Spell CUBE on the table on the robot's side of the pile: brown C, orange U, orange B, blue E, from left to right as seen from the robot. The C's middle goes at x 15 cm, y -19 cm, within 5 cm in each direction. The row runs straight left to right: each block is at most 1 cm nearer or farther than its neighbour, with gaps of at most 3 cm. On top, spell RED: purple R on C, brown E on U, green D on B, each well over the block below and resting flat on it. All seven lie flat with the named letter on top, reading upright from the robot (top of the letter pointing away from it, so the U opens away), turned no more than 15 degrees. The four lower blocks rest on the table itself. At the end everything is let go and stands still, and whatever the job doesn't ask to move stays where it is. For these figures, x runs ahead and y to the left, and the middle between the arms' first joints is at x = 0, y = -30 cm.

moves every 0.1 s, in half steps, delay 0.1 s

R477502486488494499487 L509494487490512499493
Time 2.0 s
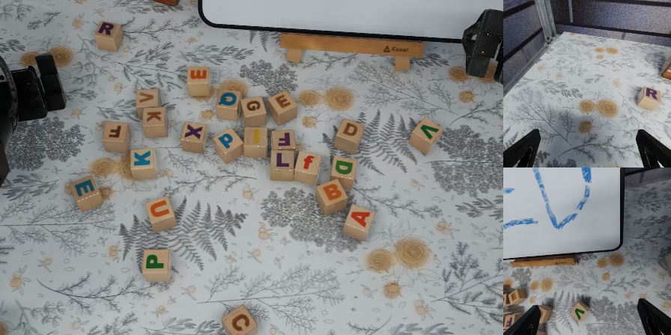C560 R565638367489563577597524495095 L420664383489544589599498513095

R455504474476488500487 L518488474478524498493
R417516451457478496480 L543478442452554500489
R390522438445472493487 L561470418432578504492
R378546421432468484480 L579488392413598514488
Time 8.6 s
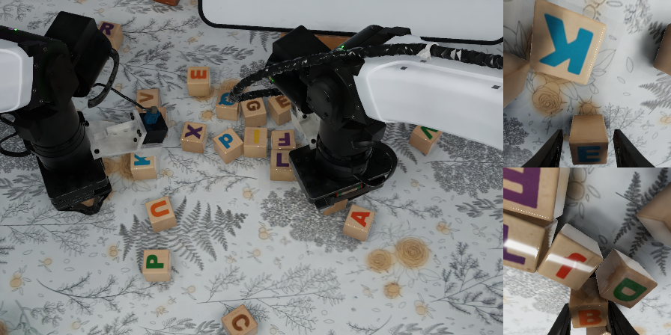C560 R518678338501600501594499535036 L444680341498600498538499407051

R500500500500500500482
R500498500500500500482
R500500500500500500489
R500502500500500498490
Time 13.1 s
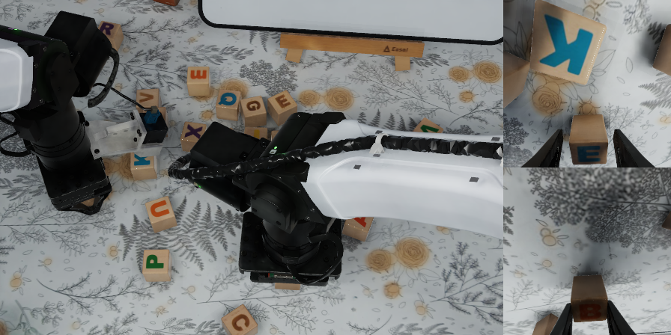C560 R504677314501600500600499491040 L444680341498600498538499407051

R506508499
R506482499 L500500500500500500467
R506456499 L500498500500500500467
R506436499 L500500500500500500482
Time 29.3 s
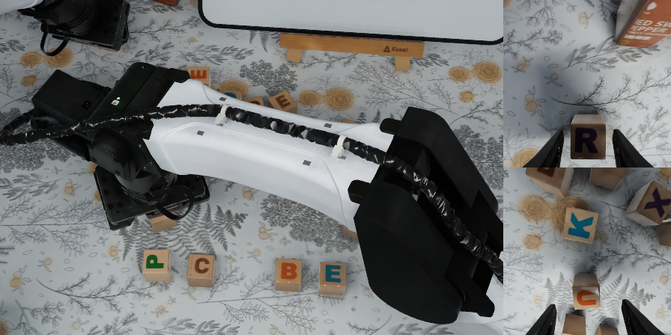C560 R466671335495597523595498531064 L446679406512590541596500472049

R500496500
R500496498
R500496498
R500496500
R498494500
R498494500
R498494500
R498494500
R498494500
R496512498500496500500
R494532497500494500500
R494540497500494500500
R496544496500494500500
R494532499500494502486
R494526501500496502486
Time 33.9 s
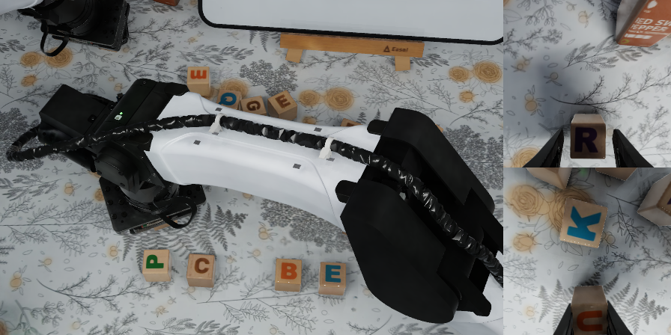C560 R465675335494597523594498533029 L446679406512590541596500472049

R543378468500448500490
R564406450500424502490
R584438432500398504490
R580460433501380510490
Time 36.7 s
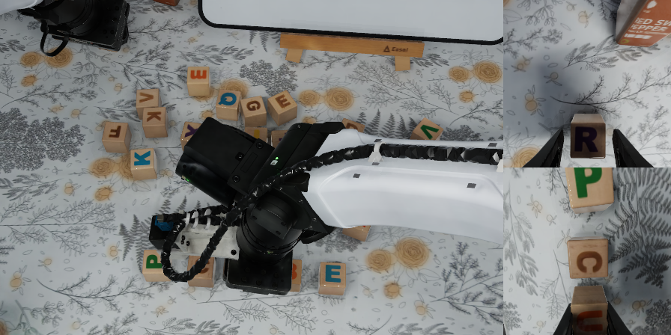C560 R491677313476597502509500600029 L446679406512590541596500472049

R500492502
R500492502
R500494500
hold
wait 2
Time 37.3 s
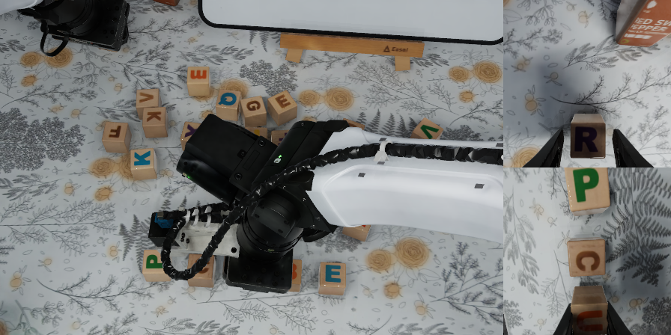C560 R491676313475597503509500600029 L446679406512590541596500472049

hold
R502508500
R500516500
R500516500500500498520
R498514500500500498520
R498510502500500498514 L500500502500500500468
R498510502 L500498502500500500468
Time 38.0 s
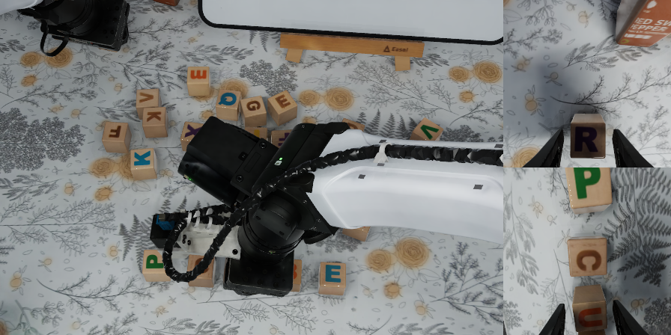C560 R491676313475597503509500600048 L446679406512590541596500472043

R498484502 L500498502500500500482
R498458500 L500504500500500500489
R498430502 L500480500500500500489
R498410504 L500458502500500500489
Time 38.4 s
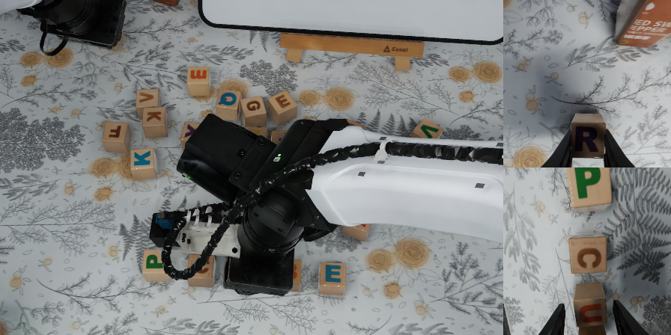C560 R491674313476597502509500600048 L446678405512590541596500472029

R520420518499504494500 L510406477500498500490
R543442532499506488500 L520354458504496498490
R578468561496510474500 L537374416506494497490
R604480581495512466500 L552418385506492499490
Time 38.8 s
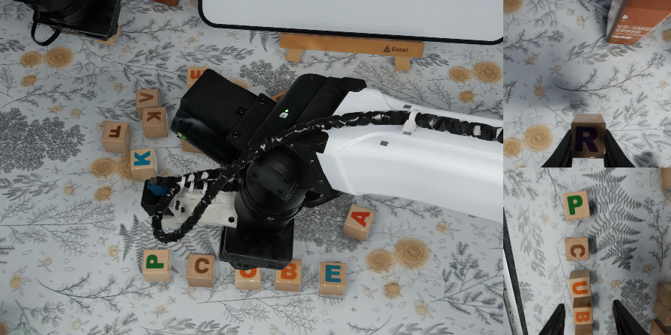C560 R492663317476597503511499599048 L448667401512591541596500473029

R613494594494514460500 L555484358498488500490
R619516594490512457500 L551526355492486501490
R616532582488508455500 L546528367496482500490
R611534576486506457500 L545512375502480500490
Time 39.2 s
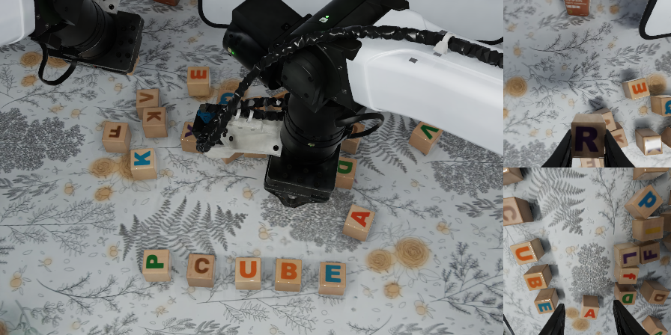C560 R507660334490599504522498598048 L458661377512591540596500472029

R590538558489504463500 L548500381508478499490
R570542546489502469500 L548498383508476499490
R546546520492498477500 L543504380506474499490
R525544506493496485500 L539510376502474500490
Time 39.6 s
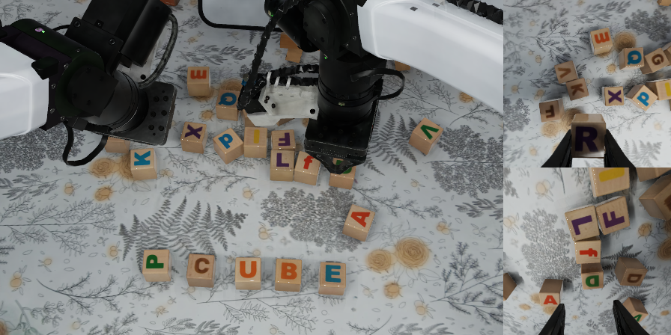C560 R520666345504600500527499596048 L468661354511590541597500474029

R512534499495496490500 L532516371500472502490
R510532497495498492500 L528516369500470504490
R510530497495498492500 L523518377500470504490
R510526495495498492500 L518520386503468506490
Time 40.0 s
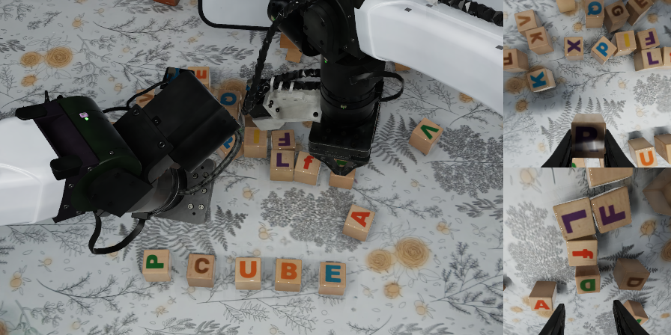C560 R521668346506600500526499596048 L478662331511590542597499477029

R510522495495498492500 L504526415505470506490
R510522495495498490500 L498532436505470508490
R510520495495498490500 L488538473505474508490
R510520495495498490500 L479540494505480510490
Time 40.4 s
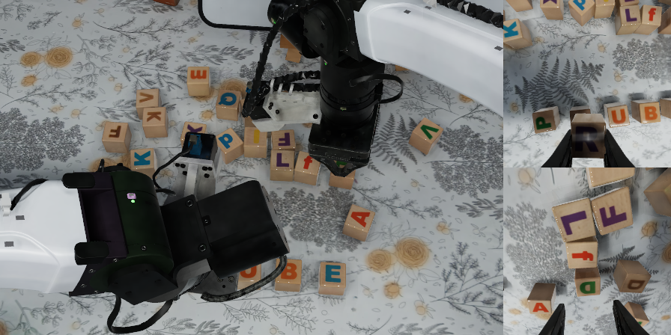C560 R521669346506600500526499597048 L484664315510590542599497483029

R508518495495500492500 L478532506505486510490
R506510495495500494500 L485526509505490508490
R504504496 L491520509505492508490
R504500496 L491518509505494508490
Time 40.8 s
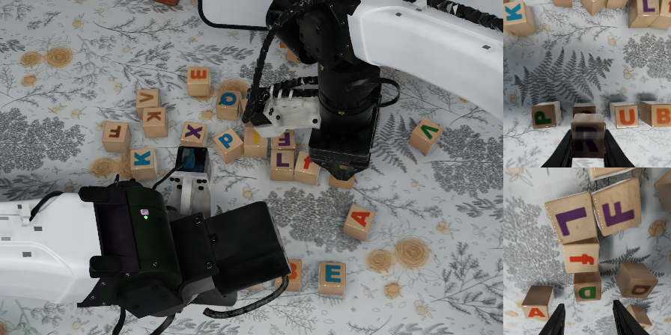C560 R522671346509600498526499597048 L482668315507590542599498489029

R502498496 L489514507505496510490
L487514507505496510490
L487514507505496510490
L487514507505496510490
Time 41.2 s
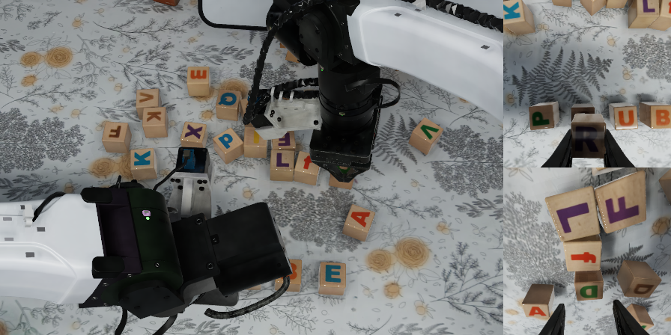C560 R523672346510600497526500597048 L483668315507590542599498489029

L489512507505496510490
L492506505503498506490
L496500502
hold
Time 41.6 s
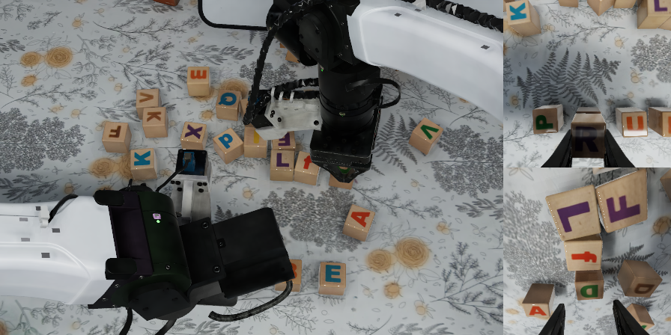C560 R523672345510599497526500597048 L481670316503590544600501491029

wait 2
R502502502 L500502500
R506504501 L500506500
R506520501 L500506500
R506536501 L500506500
R503542506 L500504500
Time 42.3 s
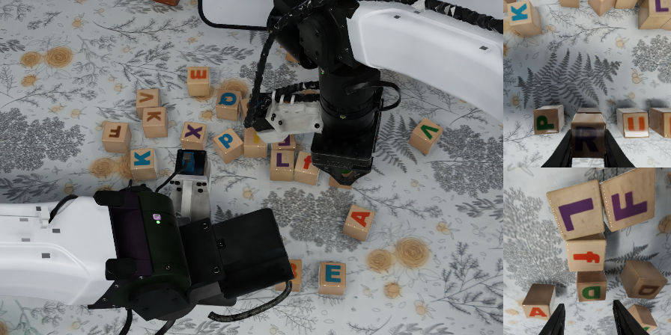C560 R523673345510599496526501597048 L481670316502590544600502491029

R501540510
R497532512
R499526512
R499518510
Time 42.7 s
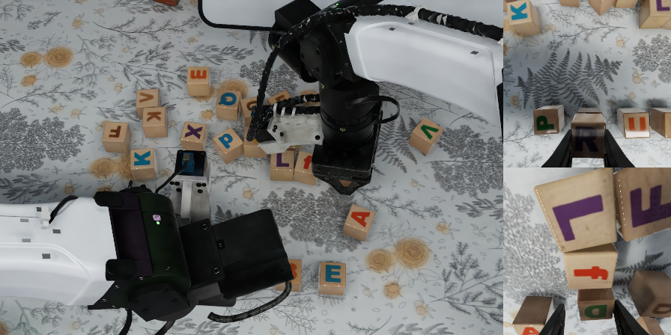C560 R524678344510599497526501597048 L481670316502590544600502491029

R501512508
R503510506
R503510506
R505510506
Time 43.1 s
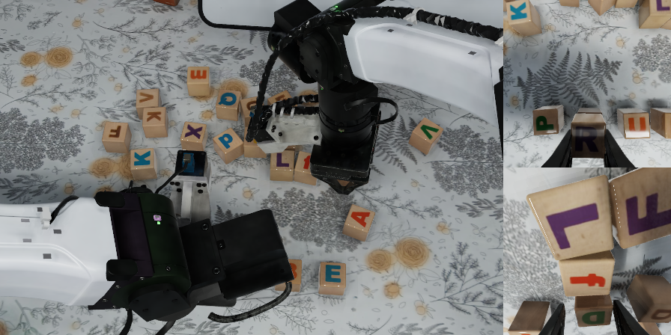C560 R523678345509600498526500597048 L481670316502590544600502491029

R502510504
R502506502
hold
hold
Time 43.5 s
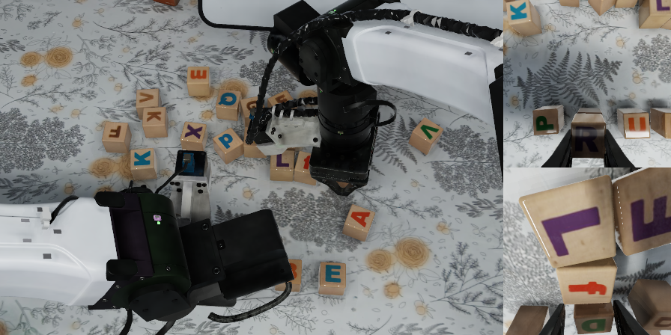C560 R523679345510600498525500597048 L481670316502590544600502491029

hold
L502504498500500500519
L502508498500500500519
L500508498500500500515
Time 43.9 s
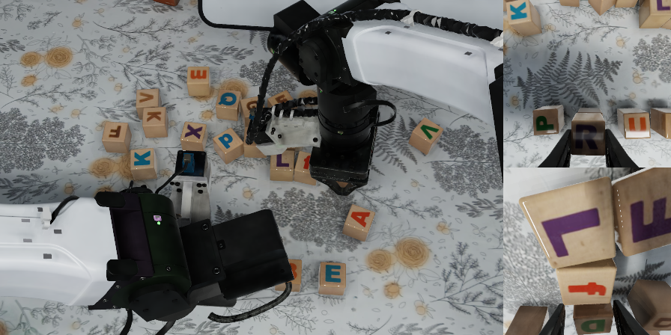C560 R523679345509600498525500597048 L481671316502590544600502491040

L500502500
R500498500500502500470 L502472500
R500498500500502500470 L502446500
R500498500500502500484 L504430500
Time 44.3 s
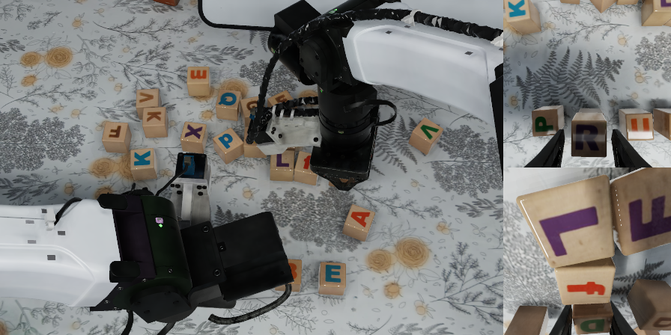C560 R523679345509600498525500597032 L481671316501590544600503491047

R500500500500502500490 L506420501
R500474500500502500490 L483432516490510499500
R500448500500502500490 L459444532478522502500
R498408500 L427458561459542508500
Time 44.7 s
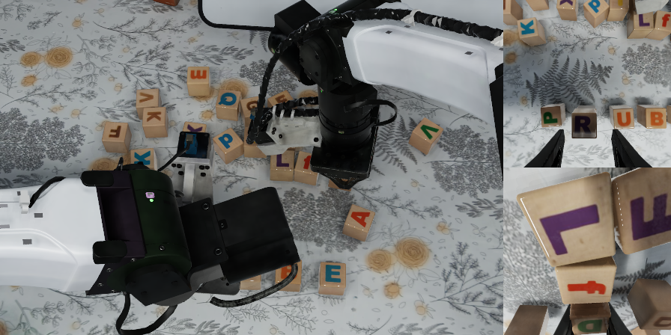C560 R523679345510599497525500597029 L481662317503591542599502490047

R498376502 L414466576445562511500
R493390485502480502490 L422482571439576514500
R488414461500458502490 L437500556439584514500
R478438430500418500490 L461518530449578513500
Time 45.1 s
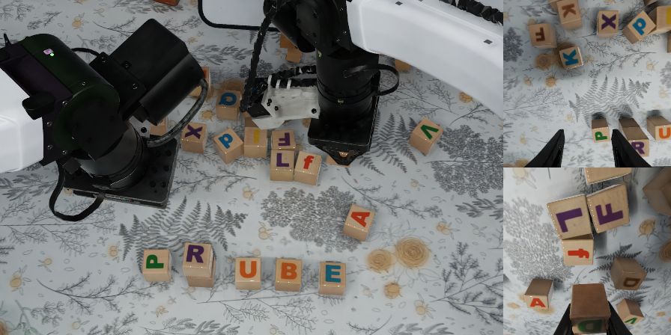C560 R522667346509600498523500597029 L465658334501598519597504477047

R460452415500388500490 L473520514459566508500
R451464406500366500490 L490512499476546500500
R448472412502358504490 L502506496488530495500
R449484420505356506490 L506504495495518494500
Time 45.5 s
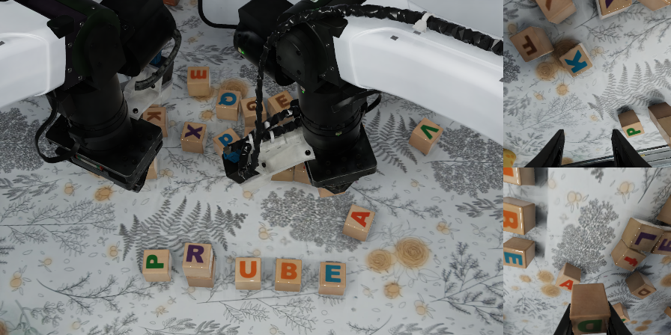C560 R517662332510599500472503596029 L459663337496600499587503450048

R447492424505354508490 L506506497498510496500
R444498431505360508490 L506506497498504496500
R444500437505366508490 L506504499
R453506450505390510490 L506502499
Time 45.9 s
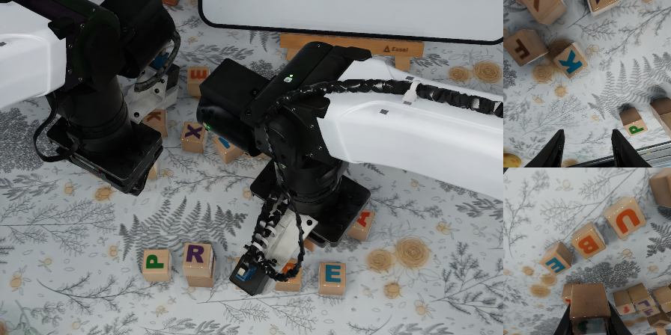C560 R512664318508600504417504555029 L459664337497600498584502446048

R460512461505410510490 L506500497
R474514482505442510490 L506500497
R479516494507466509490 L504500498
R484508501507482509490 L504500498
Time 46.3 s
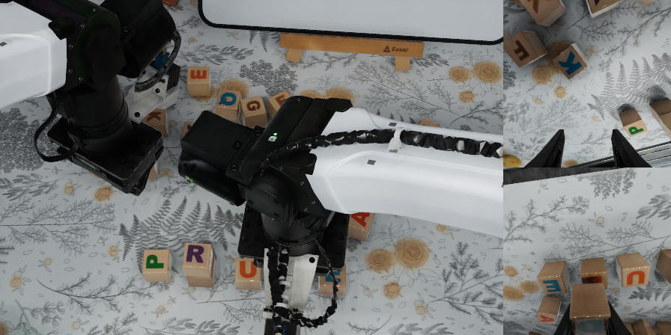C560 R509669312505600506402504517029 L459664337497600498584501446048

R486502501505490508490
R486494501505492508490
R490492499505494506490
R494492497502494504490
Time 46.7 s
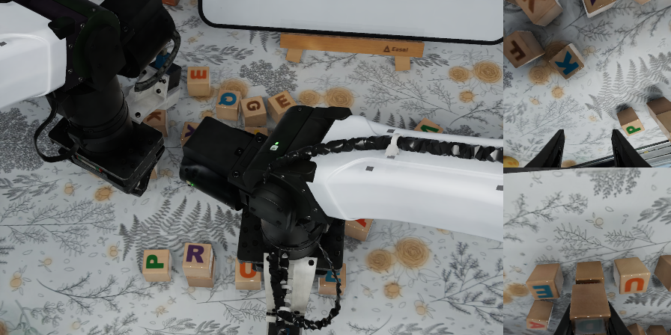C560 R508671313502600507401501513029 L460664337498600497584500446048

R495492494502496504490
R497492494
R497492494
R498490496
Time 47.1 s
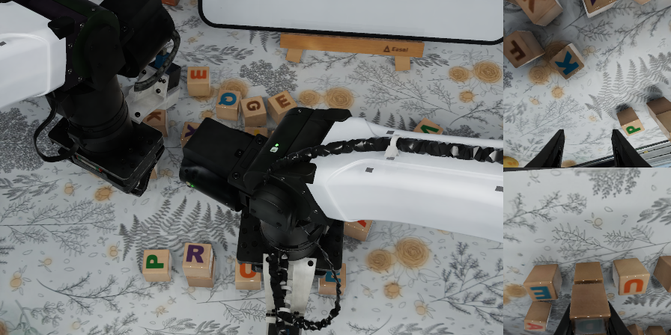C560 R508671313502600508401501512029 L460664337498600497584500446048

R496488498
R496490500
R498494500
hold
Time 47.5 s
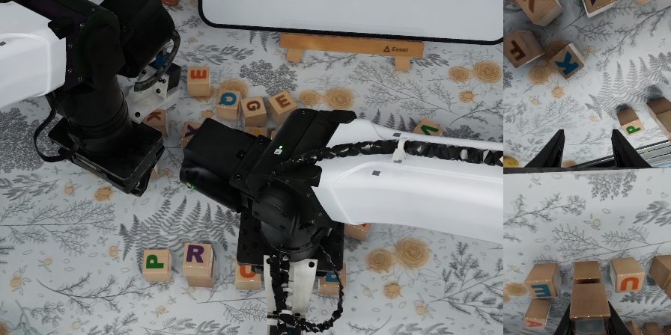C560 R507670313501600509401500511029 L460664337498600497584500446048

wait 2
R500508498
R502514496
R502514496500500500520
R502510498500500500520
R498504500500500500515
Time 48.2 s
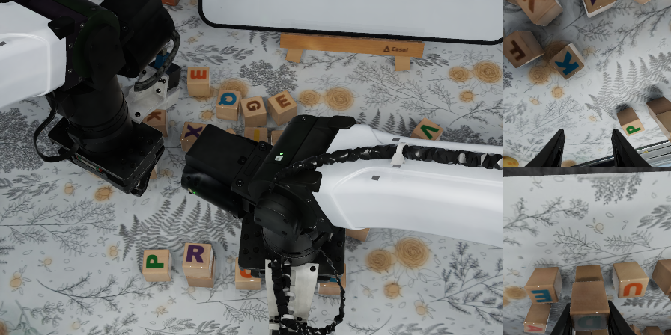C560 R508671312501600508401500510040 L460664337498600497584500446048

hold
R500476500
R500450500
R500422502 L522490518504506498500
R498406502 L545482534506514495500
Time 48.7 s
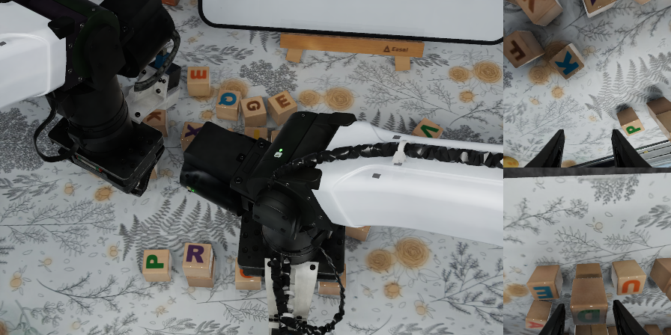C560 R507668312501600508401500510048 L460664337498600497584500446048

R530422495498516498500 L586474565511526493500
R559446489493532495500 L616466586515536489500
R605470484489544493500 L633474592517542486500
R631480484486550495500 L633482592515542487500
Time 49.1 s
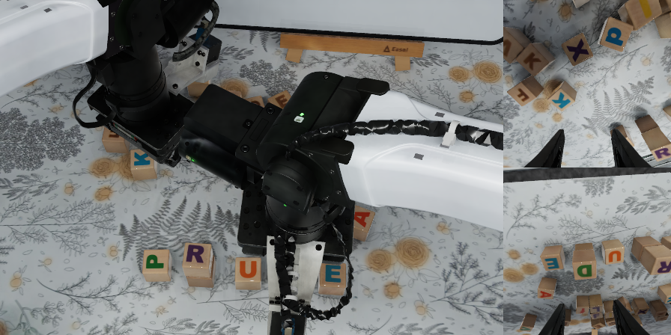C560 R509656312498599510401496515048 L472661347501600502577500436048

R649496483484558497500 L633494590513544485500
R643504479484562501500 L635500590513546483500
R629520478484562503500 L628504583511544483500
R616530477484560503500 L621504573511542483500
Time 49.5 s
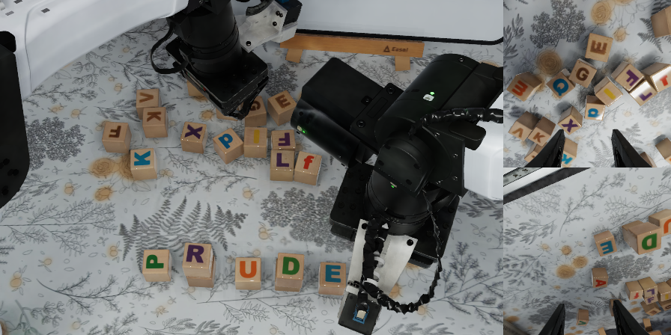C560 R532654311500600506410498543048 L492662364509599508562500422048

R589536482486548503500 L597512551507534485500
R565536486488538505500 L573520534505528490500
R531532491493524507500 L543522510501520492500
R508530497495514507500 L528520501499512494500
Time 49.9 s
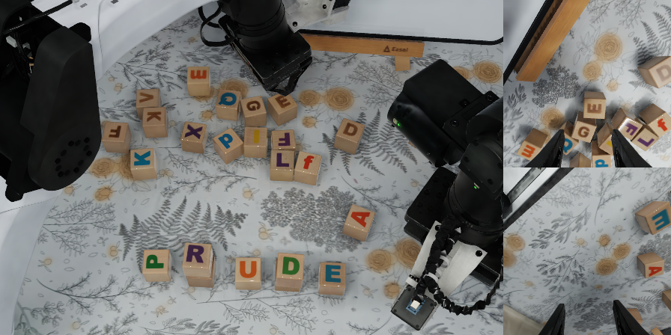C560 R547659308501600501423500564048 L505666373516598509550500413048

R494522501497508506500 L522512498501508494500
R492520503498506504500 L520512498501506494500
R494514501496506504500 L518512496500504496500
R496510498496506502500 L518506496
